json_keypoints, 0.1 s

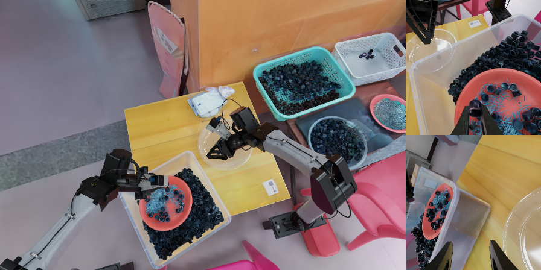R 315 -134 112, 1 82 -58, 55 -49 -68, 44. L 239 60 148, -13 -79 -61, -97 23 -10, 15. Camera 51 -28 966, 37 -10 -92, -26 -96 0
{"right": {"points": [313.8, -232.2, 181.5, 297.6, -118.5, 134.3, 332.9, -149.9, 90.5]}, "left": {"points": [254.8, 153.8, 220.9, 222.3, 63.7, 146.6, 256.4, 55.5, 150.0]}}

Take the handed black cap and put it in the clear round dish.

{"right": {"points": [289.8, -229.1, 198.8, 277.8, -106.9, 179.1, 300.3, -131.1, 122.9]}, "left": {"points": [262.3, 155.0, 215.0, 224.4, 51.0, 166.3, 253.4, 44.5, 166.7]}}
